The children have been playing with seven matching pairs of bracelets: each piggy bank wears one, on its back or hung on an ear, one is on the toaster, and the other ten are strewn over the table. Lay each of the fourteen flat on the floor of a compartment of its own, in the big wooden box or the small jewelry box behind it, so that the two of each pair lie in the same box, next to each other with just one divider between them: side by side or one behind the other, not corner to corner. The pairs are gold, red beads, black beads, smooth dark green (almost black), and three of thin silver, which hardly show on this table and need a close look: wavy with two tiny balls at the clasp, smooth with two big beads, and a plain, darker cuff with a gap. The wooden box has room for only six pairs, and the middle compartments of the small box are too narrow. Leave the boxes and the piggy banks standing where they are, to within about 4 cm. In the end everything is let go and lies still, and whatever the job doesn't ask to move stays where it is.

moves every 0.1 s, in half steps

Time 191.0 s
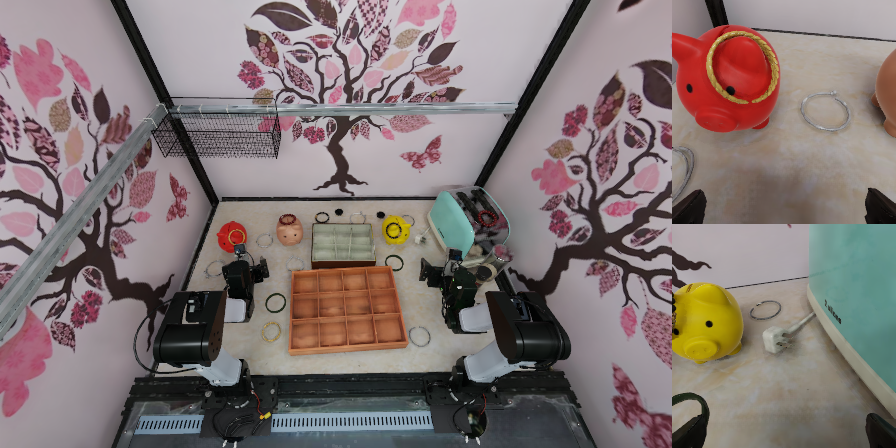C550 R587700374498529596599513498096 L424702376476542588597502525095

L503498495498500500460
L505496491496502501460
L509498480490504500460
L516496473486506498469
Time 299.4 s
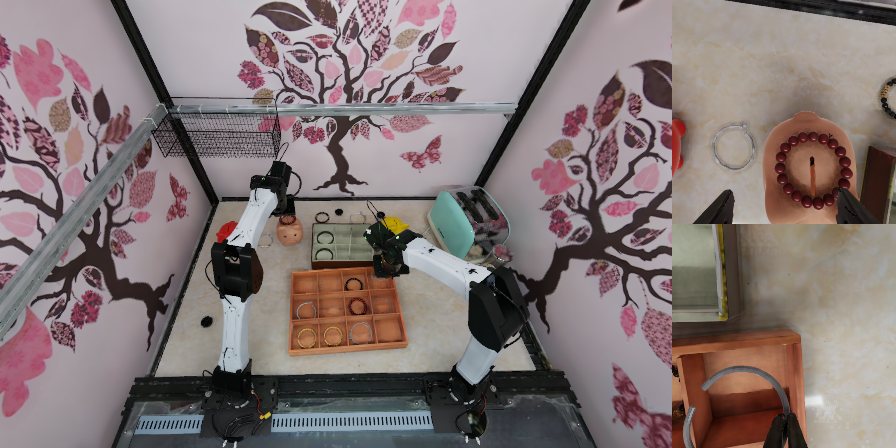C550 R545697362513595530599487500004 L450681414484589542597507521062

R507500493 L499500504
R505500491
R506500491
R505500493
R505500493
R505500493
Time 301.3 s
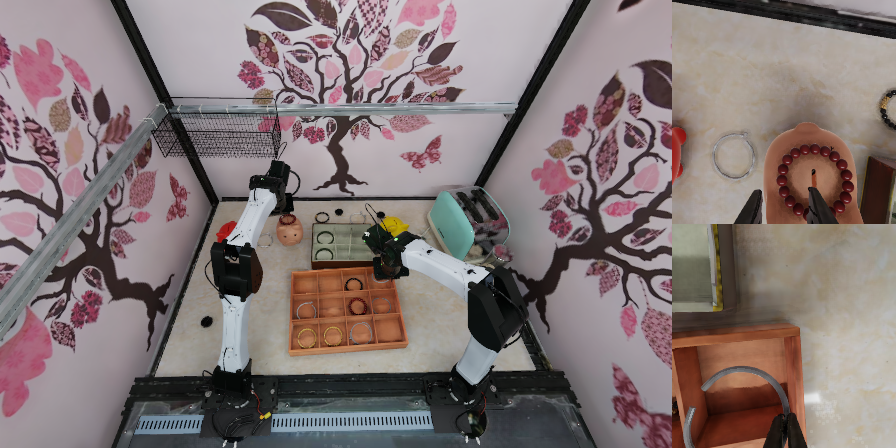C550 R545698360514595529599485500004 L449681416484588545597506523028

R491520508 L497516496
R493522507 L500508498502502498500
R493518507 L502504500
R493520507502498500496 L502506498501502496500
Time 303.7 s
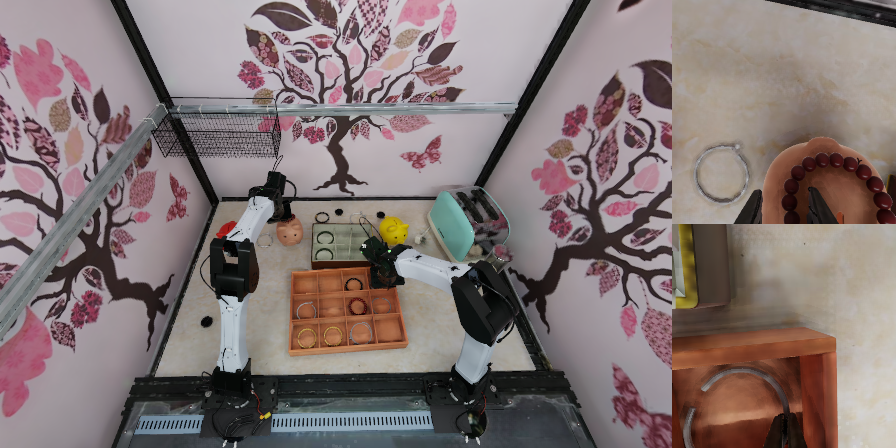C550 R544711360515594529599484501004 L446692418488588546597501524028

hold
L499502496
L499504494
L501504494
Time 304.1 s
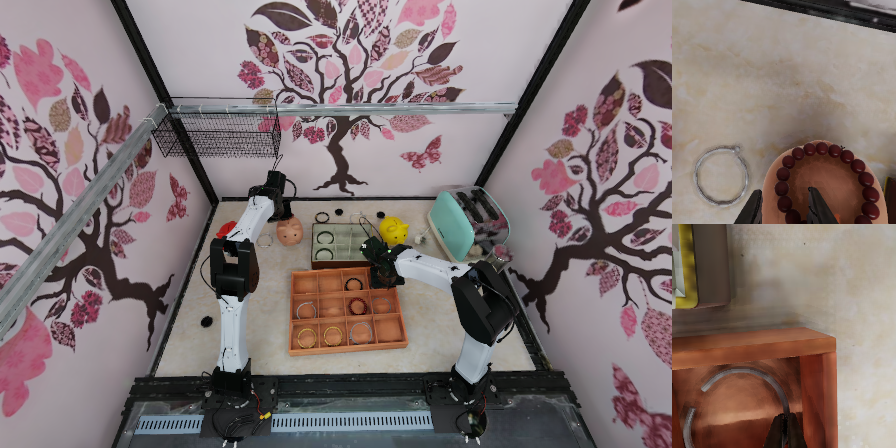C550 R544711360515594529599484501004 L446692419488588546597501524028

R500500500500500500514 L501508492496500501472
R498500500500500500508 L500512490494500501472
R502490498500500500505 L500512490494500501490
R503480495 L500512490
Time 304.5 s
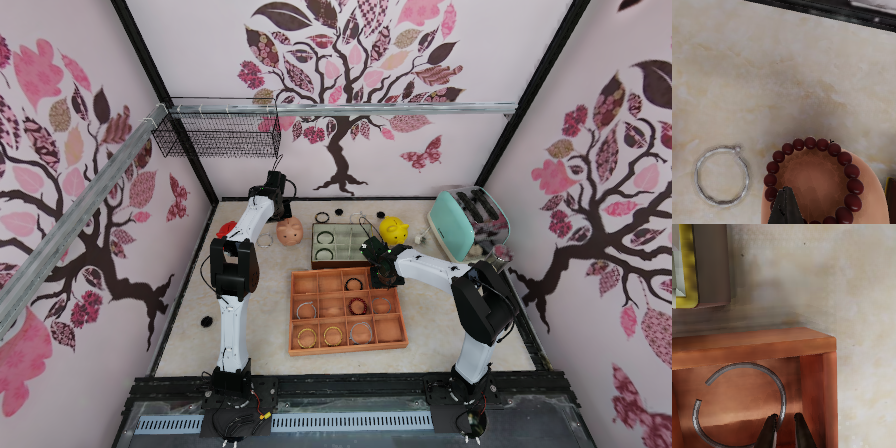C550 R544711360515595529599484501012 L446692419487588546597501524000

R504458497498500500500 L501506494
R502438498 L499500496
R505420503503502504500 L499480504498502498500
R511412502503504508500 L498462511500502498500
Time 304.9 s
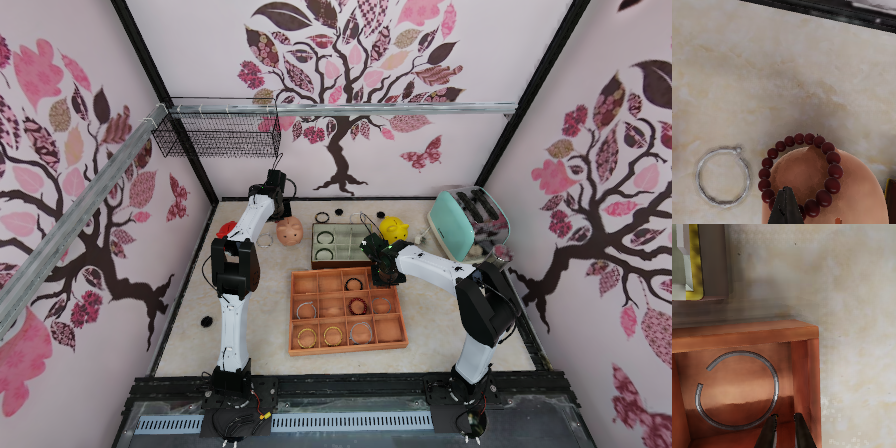C550 R545706359516595527598483501012 L446690420487588546597501525000

R541414493496514513500 L497442507506500499500
R568418484487524519500 L500436498510498498500
R593430477481536528500 L510438464506494497500
R600440470477542532500 L517422438506490497500
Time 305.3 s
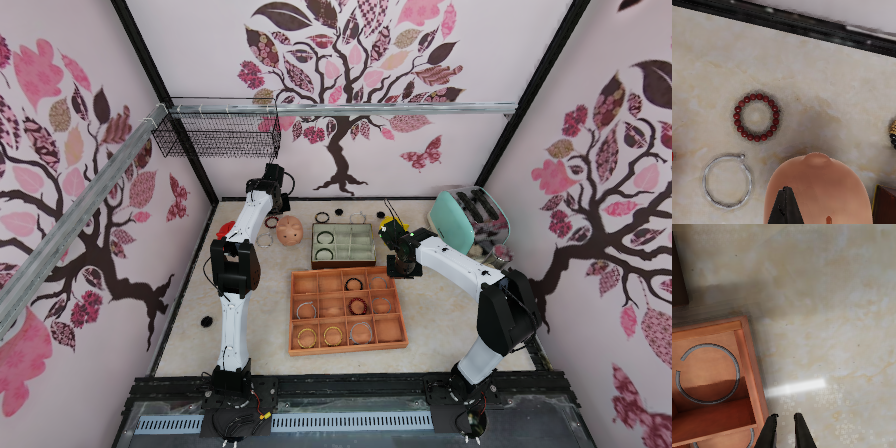C550 R557696358513597521599489487012 L445685421486587547596500527000

R589454464480540534500 L539408400504484497500
R577464462483538531500 L561400372502482498500
R561472465488532526500 L586424353498484500500
R553480466490528522500 L594456343492484503500
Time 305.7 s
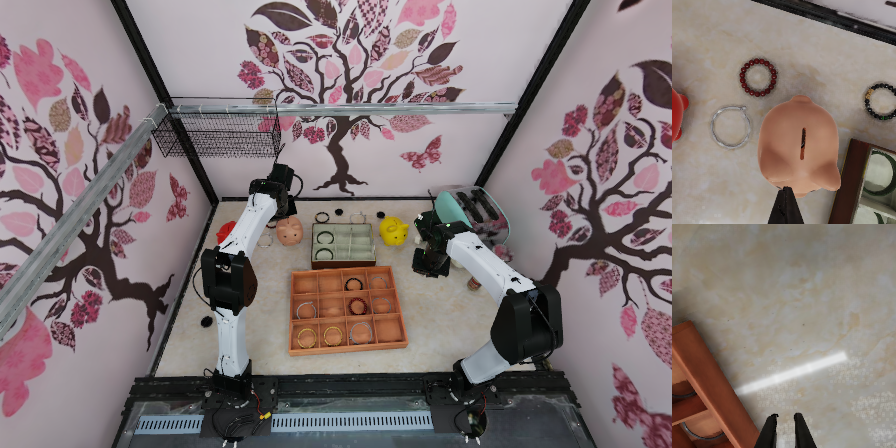C550 R572690355506599512594499466012 L455674403484587547594500534000

R541486470491522518500 L588492342489486506500
R536488475492518514500 L580514344488488510500
R521490482496512511500 L574524345492494512500
R512490486497508509500 L571524349496498511500
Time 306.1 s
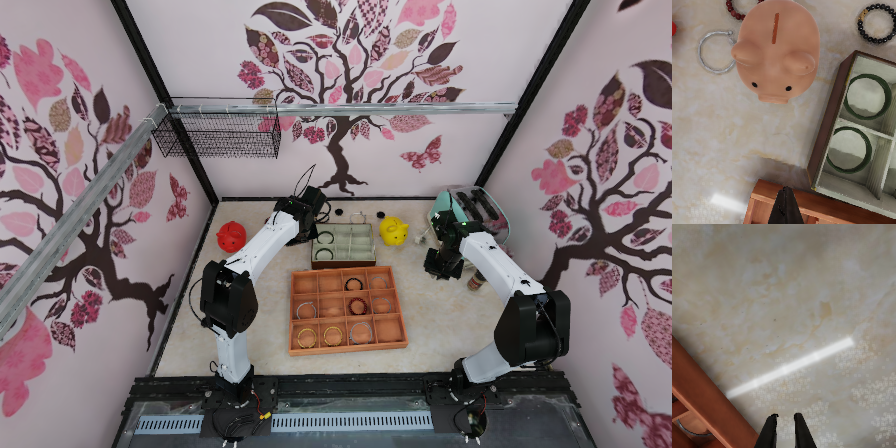C550 R579690353503600508590501457012 L471678380479589540594507534000

R502490489499504508500 L566524356502504510500
R498492490501502508500 L560524366506508509500
R499492492501502508500 L551524377509512506500
R497490494501502508500 L548522390511514504500
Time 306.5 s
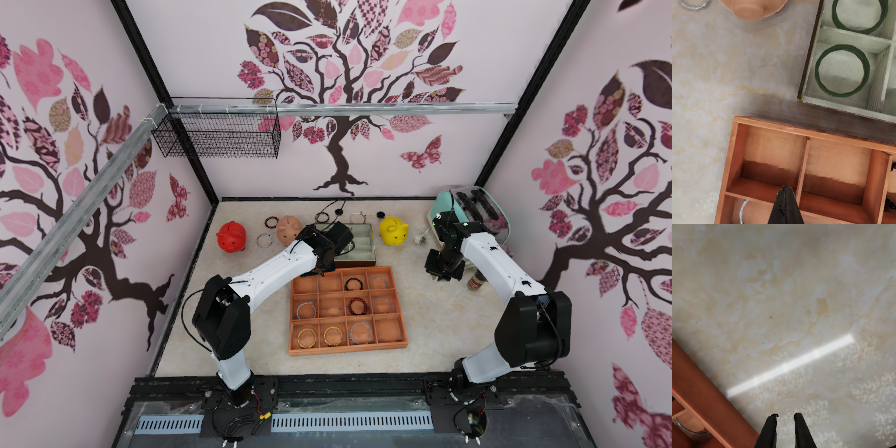C550 R579690352503600507590501456012 L483685358477589540596513525000

R497490496503502508500 L538518404513514502500
R497490496501500506500 L533516413512514500500
R497490496503500506500 L523516425512514500500
R497490496503500506500 L519514434510514500500
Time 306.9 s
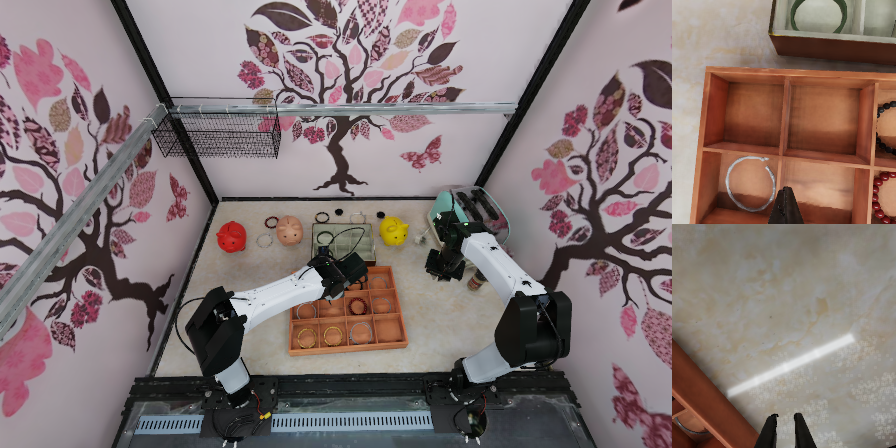C550 R579690352502600507590501456012 L490690344480587545598514516000

R497490496503500506500 L509510448510510500500
R497490496503500506500 L505508457508508501500
R497490496503500506500 L496504468506506501500
R497490496501500506500 L492502475504504501500
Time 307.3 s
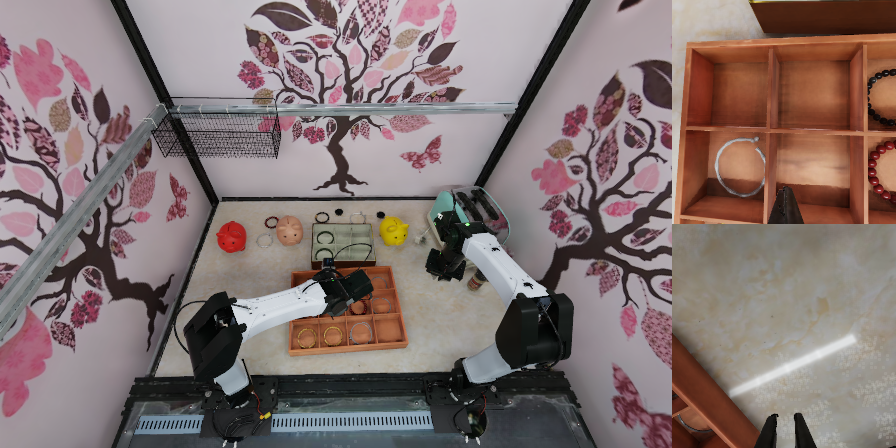C550 R579689352501600508589503455012 L493693338482586547598514512000

R498494498 L487496484
L487492486
L488490488
L488490488
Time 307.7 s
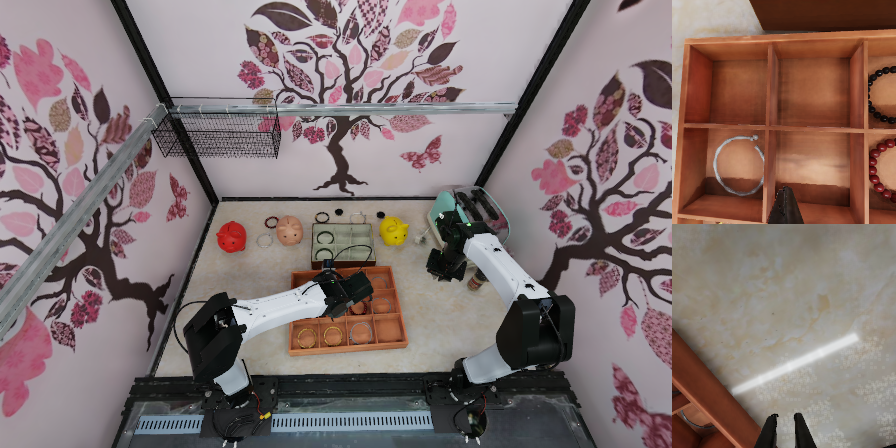C550 R579689351500600508589504455012 L493694338482586547598514512000

L486492488
L486492488
L488492490
L491494494
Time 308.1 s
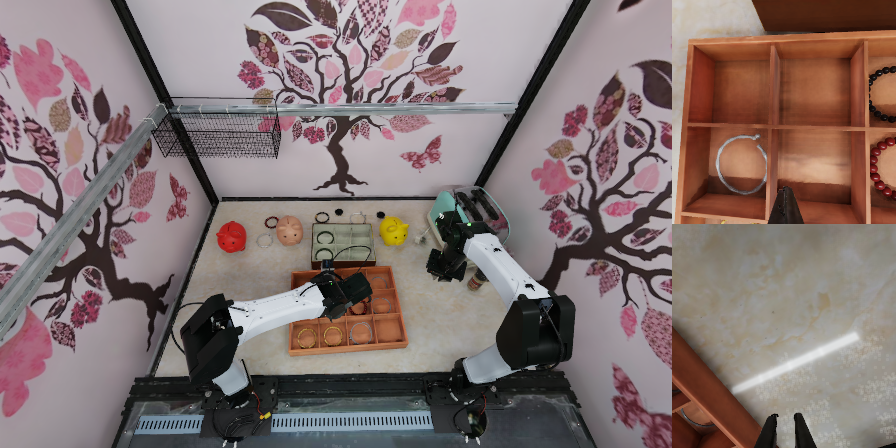C550 R579689351500600508589504455012 L492693337483586548598514512000

R499498504 L491496494
R499498504 L491496494
L490496492
L490496492
L493496493
L493498493
L493498493
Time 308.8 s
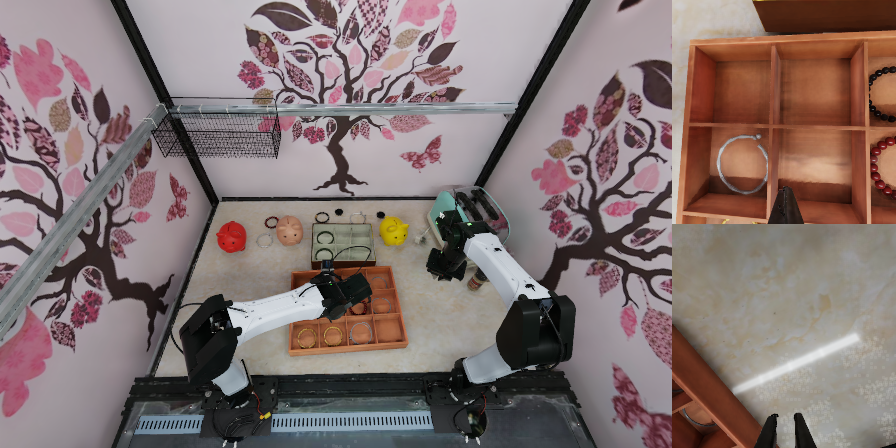C550 R579688351500600508589504455012 L492693337483586548598514511000

L493498493
L493498493
L493498493
L493498493
L493498495
L493500497
L494500499
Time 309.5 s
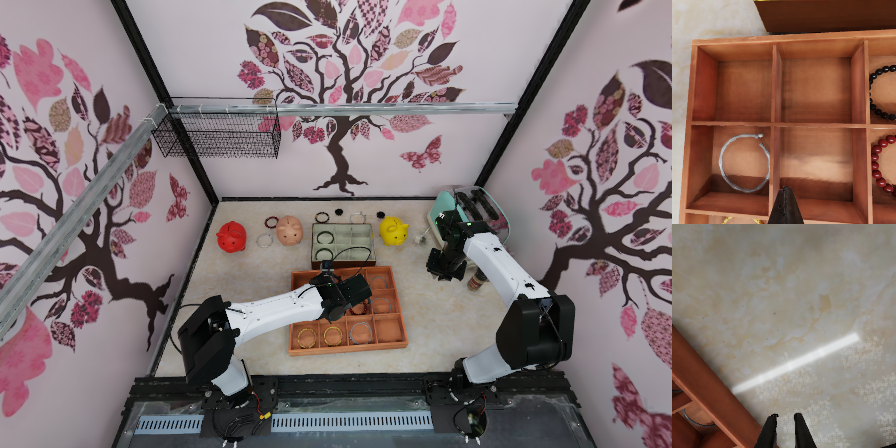C550 R579688351500600508589504455012 L492692337483586549598514511000

L496502499
L496500499
L496500499
L491494504498498502531
L486486511498496502531
L471474533496492501521
L463460553495488497500
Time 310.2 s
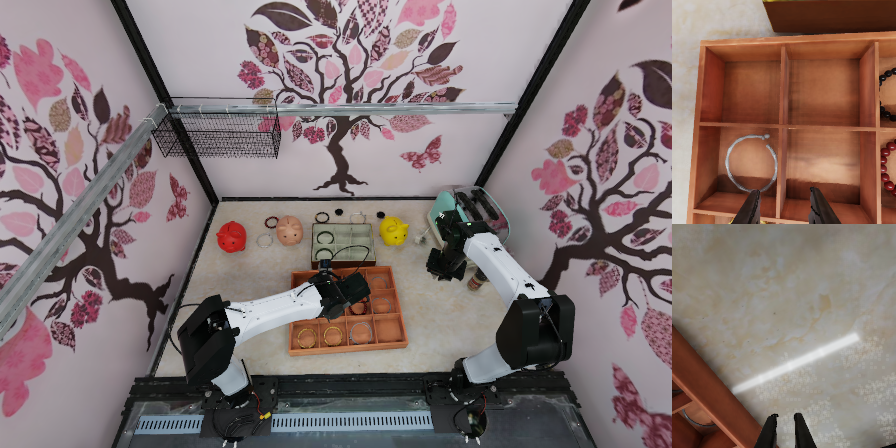C550 R579688351500600508589504455012 L489692338480586548598515514030

L440446584491484494500
L428444596486486492500
L409450607484488491500
L399460609482492491500
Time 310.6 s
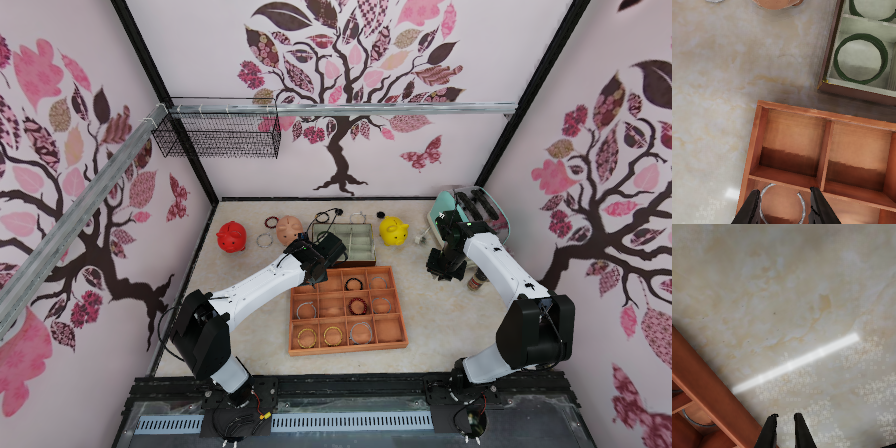C550 R579688351500600508589504455012 L474682355477588542595512529030

L398476613482498491500
L401490617484502489500
L404506625486508488500
L407512630490514488500
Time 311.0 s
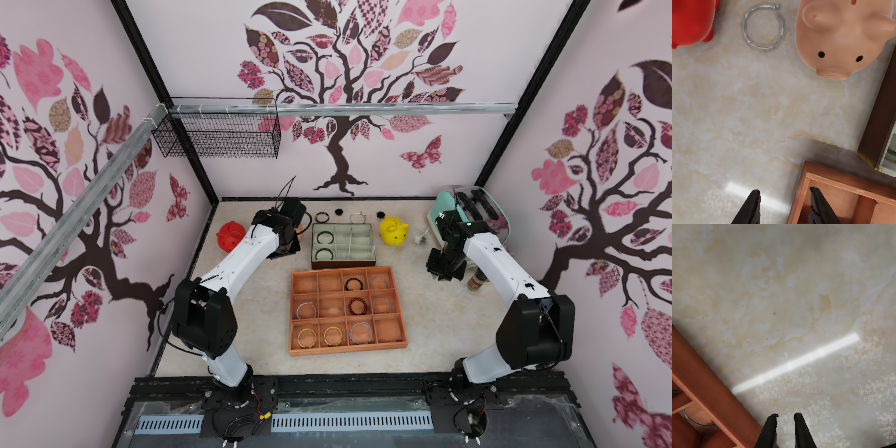C550 R579688351500600508589504455012 L453679374476591535593510536030

L413518641498520486500
L417522651506524487500
L424534658510530488500
L429540663514534489500
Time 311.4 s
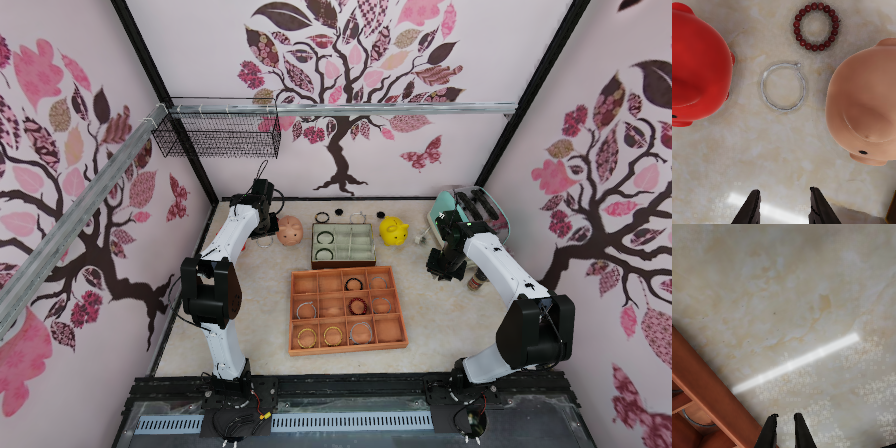C550 R579688351500600508589504455012 L436683394481592535594507533030

L445550660517538491500
L454556654519540493500
L472560641519540495500
L483560631520540497500
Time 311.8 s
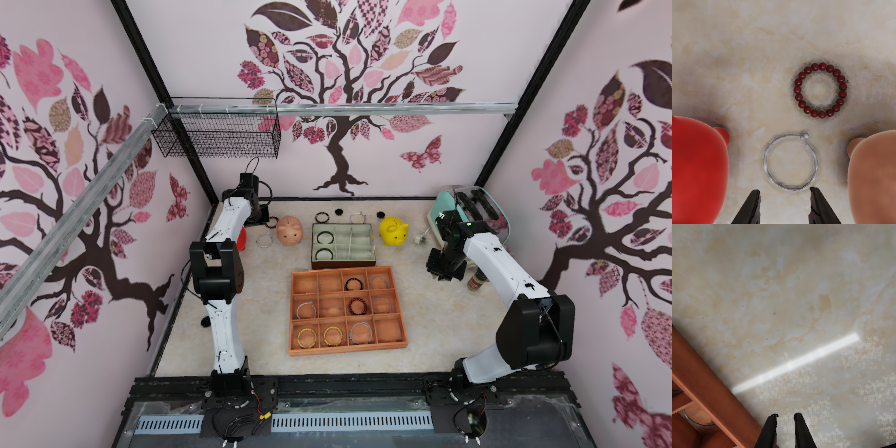C550 R579688351500600508589504455012 L427694414488591541598504520030

L494558615520536497500
L500558602518532497500
L503554585515526495500
L503550575515522495500
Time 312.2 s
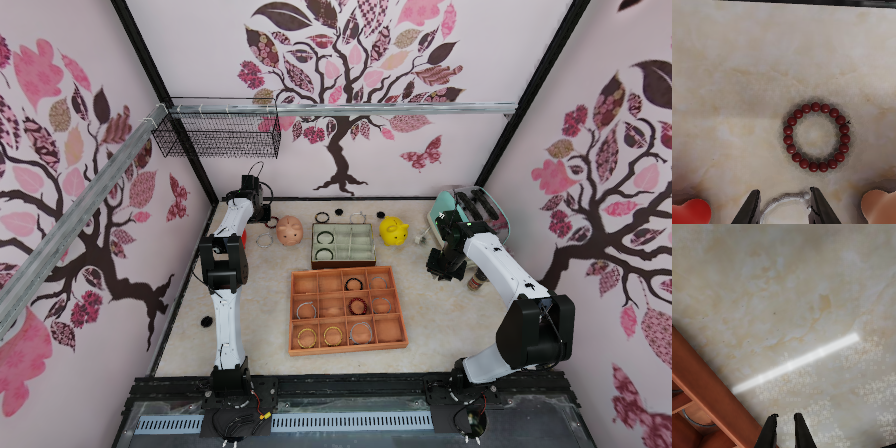C550 R579688351500600508589504455012 L427703426493589545600504509030

L505544560511518496500
L503538550511516496500
L501530540509512494500
L500526533507510495500
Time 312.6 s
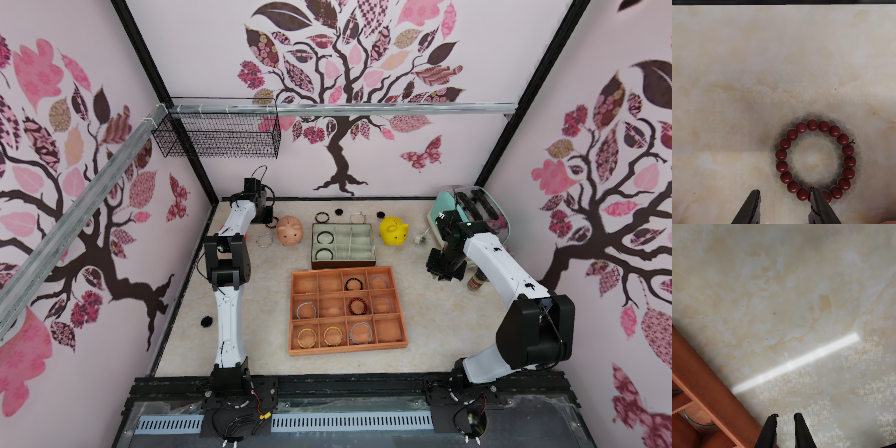C550 R579688351500600508589504455012 L428709429495589546600504504030

L499518529507508495500
L499512527507506495500
L498510523507506495500
L498510523507506495500
L498512523507506495500
L498512523507506495500
L498512523507506495500
L498512523507506495500
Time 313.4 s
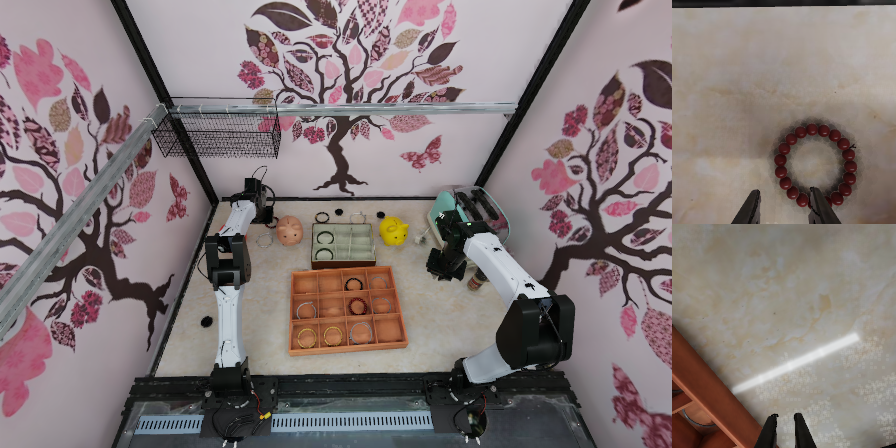C550 R579688351500600508589504455012 L428709430495588546600504503030

L498512523507506495500
L497510519505504495500
L498506513504504497500
L499498508
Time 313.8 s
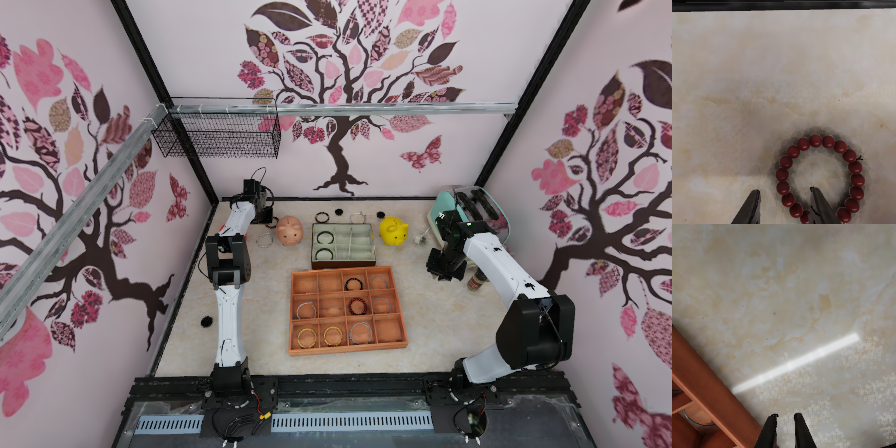C550 R579688351500600508589504455012 L427711432497588548600502502030

L503494506
L503494506
L503498504
hold
L499504504500498500500
